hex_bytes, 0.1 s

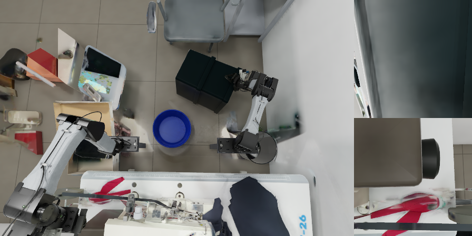R -360 672 -249, -3 88 -48, -100 -2 4, 92. L 367 1274 482, -69 55 48, 47 84 -29, 89. Camera 1705, 0 99 16, 100 0 0

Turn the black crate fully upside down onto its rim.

8008008008008008000007F97D981F802809809088
